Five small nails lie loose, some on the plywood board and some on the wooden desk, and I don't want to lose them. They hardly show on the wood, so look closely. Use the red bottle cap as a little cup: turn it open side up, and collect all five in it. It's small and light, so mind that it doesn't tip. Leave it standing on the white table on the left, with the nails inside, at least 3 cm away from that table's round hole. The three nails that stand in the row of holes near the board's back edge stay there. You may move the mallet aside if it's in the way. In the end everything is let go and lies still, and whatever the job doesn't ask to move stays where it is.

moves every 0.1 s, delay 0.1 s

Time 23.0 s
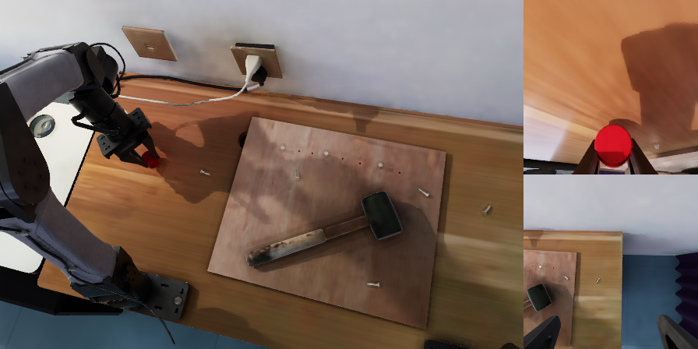C570 R601604288506587548598504481092 L425674319526593472580496560025

L502503483490497500500
L501504483491497501500
L501506484491497501500
L501506484492497501500
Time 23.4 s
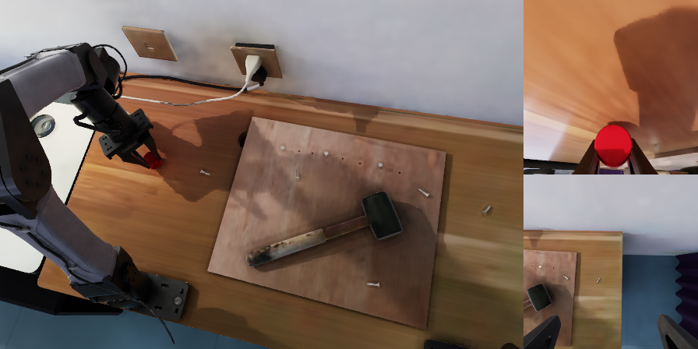C570 R601604288506587548598504481092 L426675318527592471580496560025

L500505484492497501500
L500504484492497501500
L501504483492497501500
L501503482492497501500
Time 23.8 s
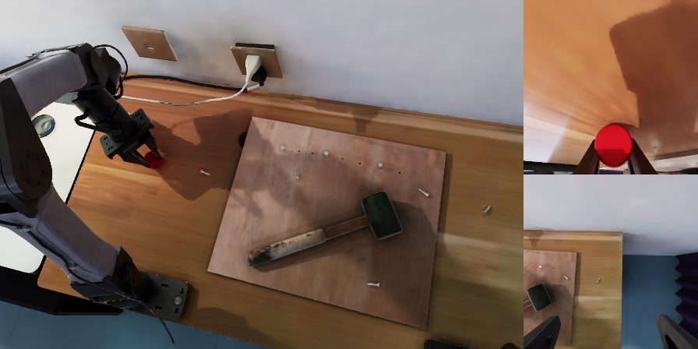C570 R601604288506587548598504481092 L426676319527592471580496560025

L501503482492497501500
L500502484492498500500
L500501487493499500500
L500501487494499500500
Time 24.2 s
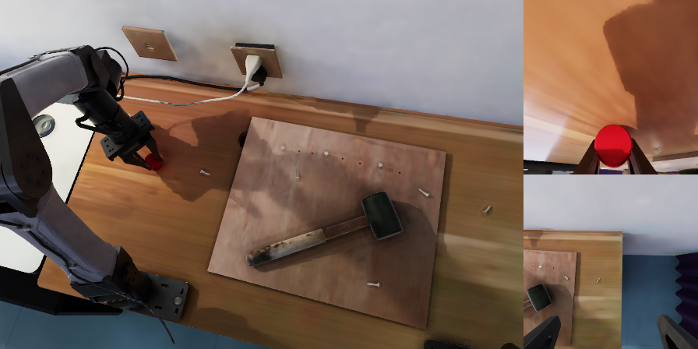C570 R601604288506587548598504481092 L426676318527592470579497562025

L500501487494499500500
L500501487494500500500
L500501487494500500500
L500501487494500500500
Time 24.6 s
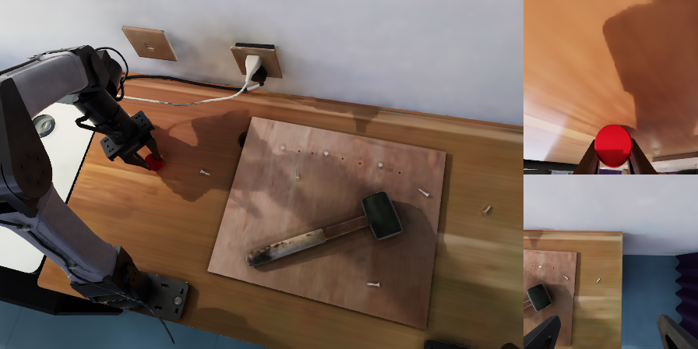C570 R601604288506587548598504481092 L426676318527592470578498563025

L500501487494500500500
L500501488494500500500
L500501487494500500500
L500501487494501500500
L500501488494501500500
L501500494497500499500
L501499500500500499500
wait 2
L501499500499500499531
L501499500499500499531
L501498501500500499518
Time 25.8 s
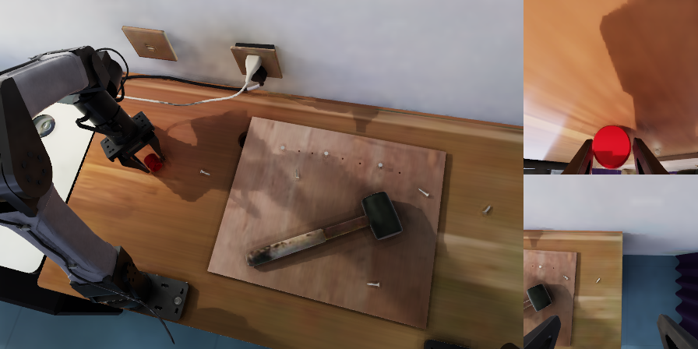C570 R601604288506587548598504481092 L426677317527591469578498563047

L500497504
L500496504
L500497504
L500497504
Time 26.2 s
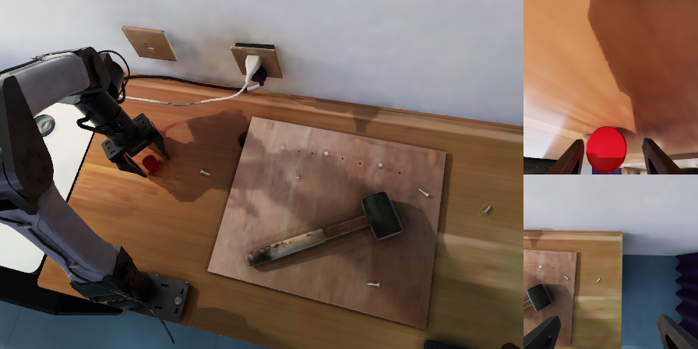C570 R601604288506587548598504481092 L427677317528591468578499563056

L499497504
L499497504
L499497504
L500490504505500501500
L499483504508500501500
L499474504513500502500
L499469502514500502500
L500478499517500506500
L499488498518500509500
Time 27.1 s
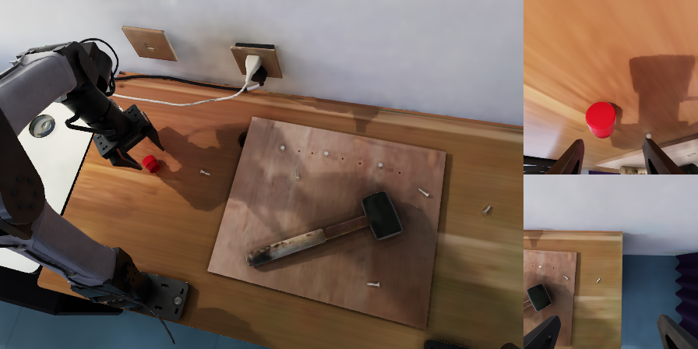C570 R601604288506587548598504481092 L426668319527594481578491563056

L499497499521499513500
L497499508525498516500
L495500513528497517500
L493499517530496517500
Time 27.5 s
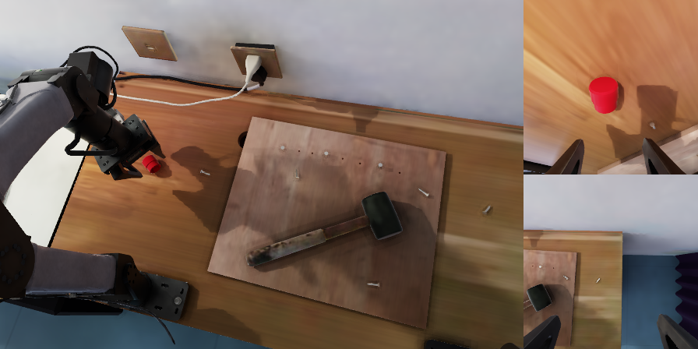C570 R601604288506587548598504481092 L429665313519598495580488559056

R490511503500495499460 L492499519530495517500
R481522506501489499460 L492498521529494516500
R478525507501487499462 L492496522526494513500
R475522509504485497481 L492495523525493512506
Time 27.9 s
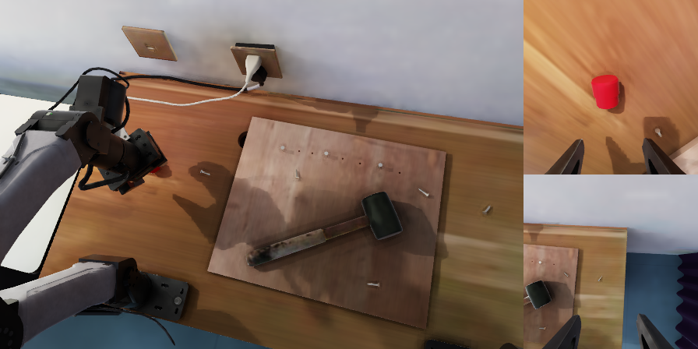C570 R598610288502589545599504486049 L430666311506599516582486556056

R474519512507484497491 L493494523525493512506
R471523513508482497500 L494494521526493512500
R471525514508481498500 L494493521527493511500
R471525516508481498500 L493491522528492511500
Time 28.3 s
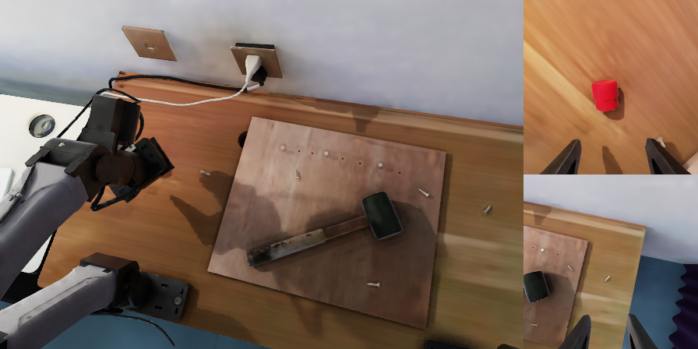C570 R590620290497589545600502501035 L430666311496595531583485555061

R470524517509480499500 L494489522528492510500
R470524517509480500500 L495488522528492510500
R470525516509480500500 L495487522529491510500
R469525516509480500500 L495486521529491509500
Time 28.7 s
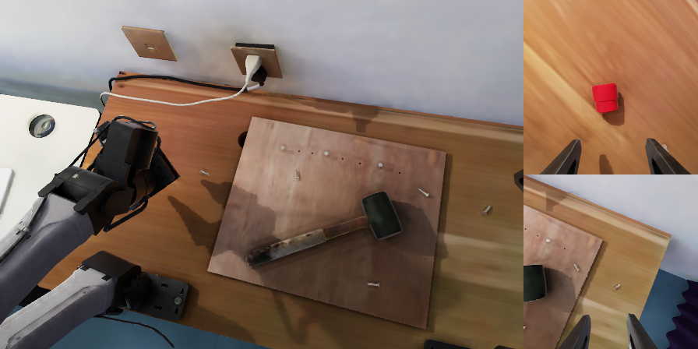C570 R582632293491589545598501519035 L430667310488588546584485552061

R469526515510479500500 L495486520530490508500
R470526515510479501500 L495484520531489507500
R472526515510479501500 L496483520531489507500
R472527516509479502500 L496482519531489506500
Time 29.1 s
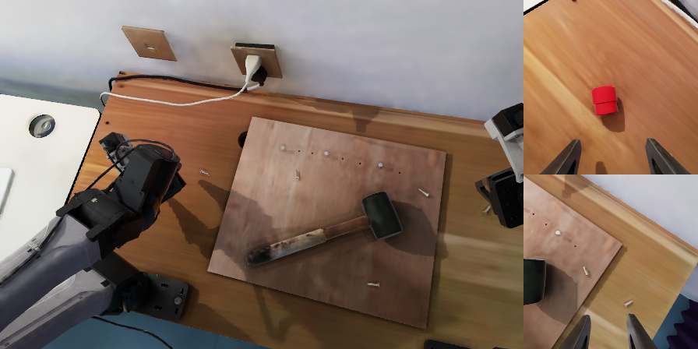C570 R574644295483588544593499537035 L430668310479578559585485550061

R473530516508479502500 L496482518531489505500
R474532514507480502500 L496483516530489504500
R479522511507484502500 L496483515526490502500
R482517510507485503500 L496483515524490501500
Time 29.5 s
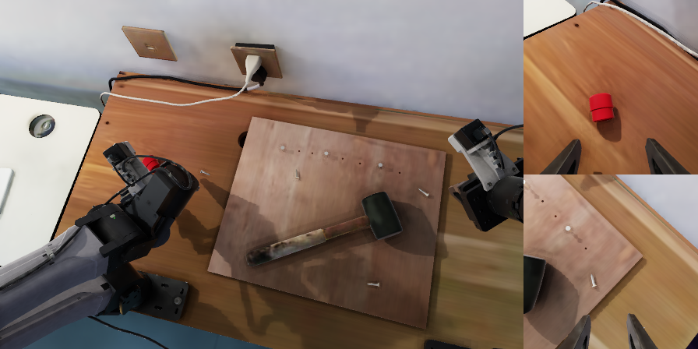C570 R568656297476587543585498552035 L430667311472564572585482549061

R485514510507487503500 L497483514523491501500
R486517507505487503500 L498484512521492500500
R488516504503488503500 L498485511520493500500
R489512503503490503500 L497485510519493499500
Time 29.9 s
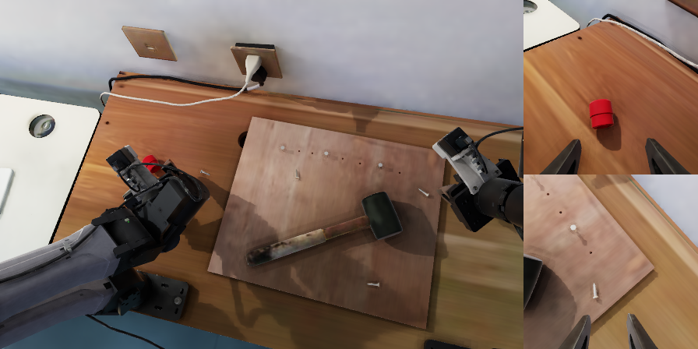C570 R565661299471585544580496560035 L430667312467555577585481550061

R490509503503491503500 L498487509517494499500
R490509501503492503500 L498486508516494499500
R491510501502493503500 L498487508515495499500
R491511500501493503500 L498487507515495499500
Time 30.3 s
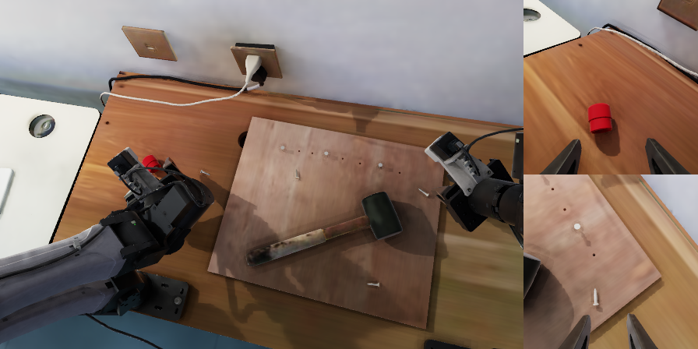C570 R564664300469584544576494565035 L430667313465549579584480550061

R491510500501494503500 L498488506514495499500
R492507499501495503500 L498488506513495499500
R493504499501496504500 L498488506512495498500
R493502499501496504500 L497488506512495498500
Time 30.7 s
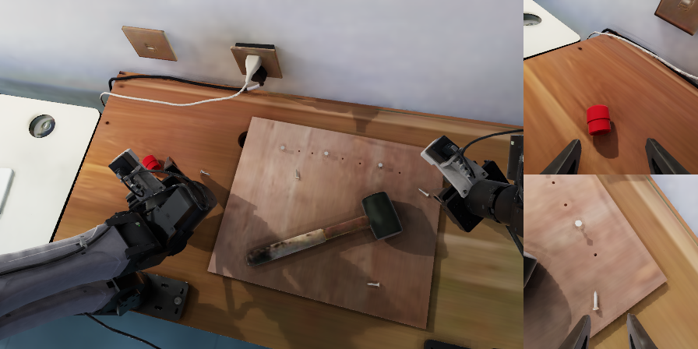C570 R564667300468584543574493567035 L430666313464546581584479550061

R493502498500497504500 L498489505510496498500
R493503497499497503500 L499492504508497498500
R493503497499497503500 L501494503505499498500
R494503497499498503500 L501497502
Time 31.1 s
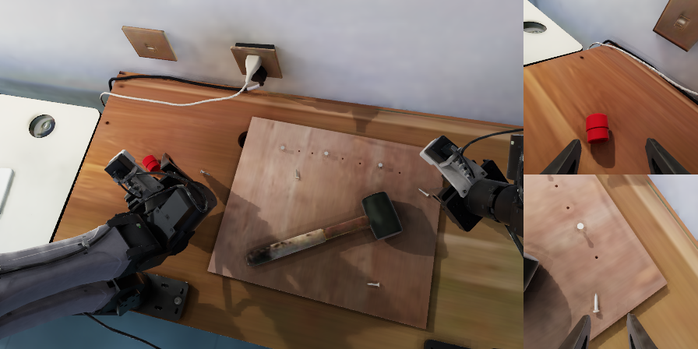C570 R563667301466583544573493568035 L429664314461540583582474551061

R496501498
R498500499
hold
hold
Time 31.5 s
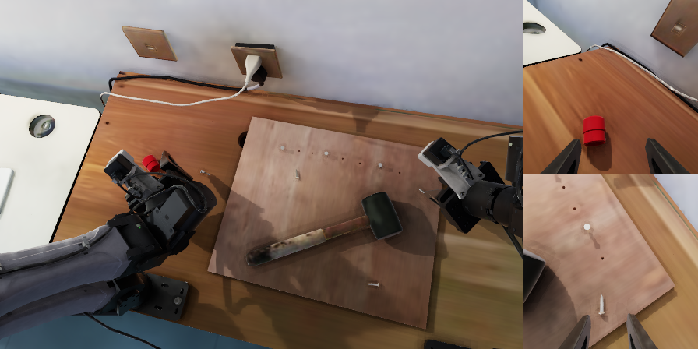C570 R562667300464583543572496570035 L429663315461538584581471551061

hold
hold
L492506505495497506500
L485512511491493511500
L483520514487490514500
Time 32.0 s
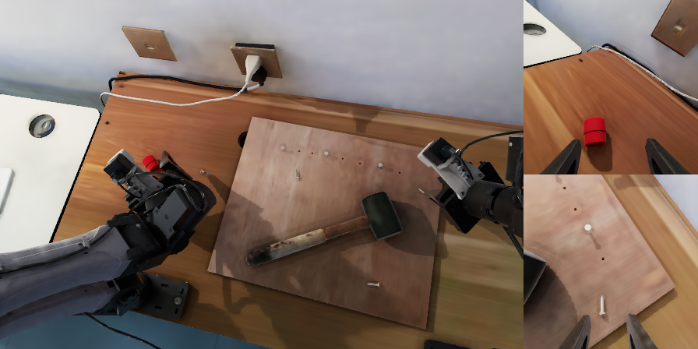C570 R562667300464583543572496570035 L428664315459539583581474552061

L488522516486490514500
L500514516491494507500
L505506513496497502500
L505505507498499501500
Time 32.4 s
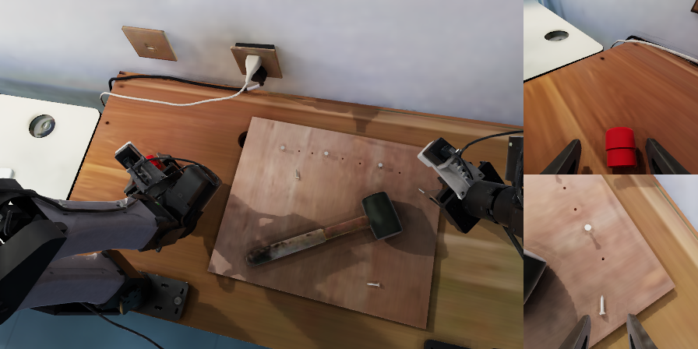C570 R562667300464583543572496570035 L422671317444542571578497563061

L503508505496499502500
L503508505496499502500
L504507506497499501500
L504504505
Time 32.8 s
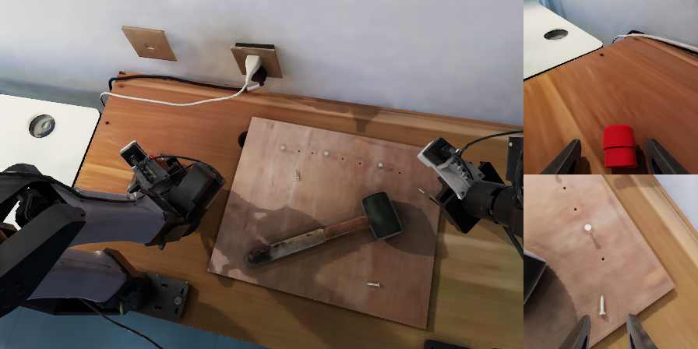C570 R562667300464583543572496570035 L422673318443543570578502563061

L503503505
L503501505
L503501505
L503501505
L503501505
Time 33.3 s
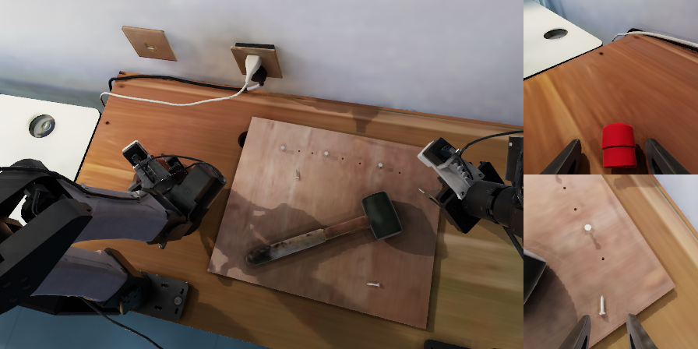C570 R562667300464583543572496570035 L423674318442543569578503563061

L502501504499500499460
L501502501499500500460
L501502500499500500478
L501502500499500500494
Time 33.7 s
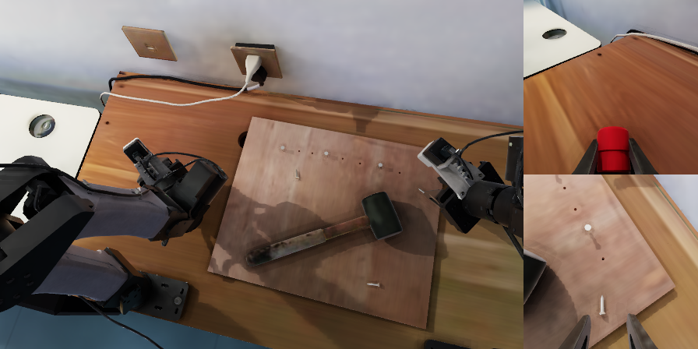C570 R562667300464583543572496570035 L423674319442543569577502564026

L501502500499501500494
L501502499499501499494
L501502499499500499504
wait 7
L501494500
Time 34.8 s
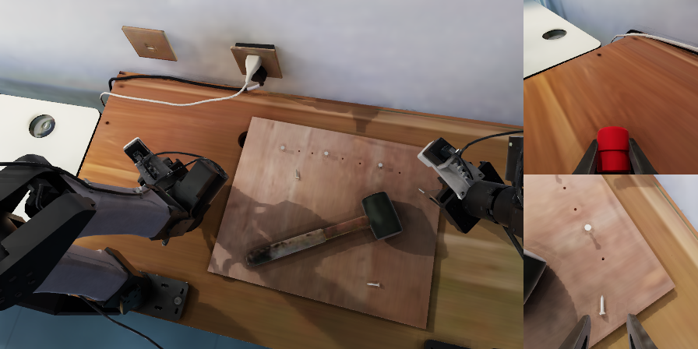C570 R562667300464583543572496570035 L423674319442543569577502564026

L500487500
L507481498498501498500
L511476496498500499500
L517477493494499498500
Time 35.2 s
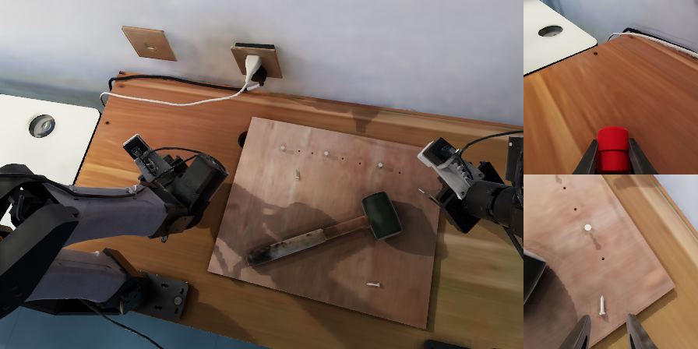C570 R562667300464583543572496570035 L426672320444547569578500563026

L520482488490499497500
L523485483486498495500
L525487480483498493500
L516490481486497495500
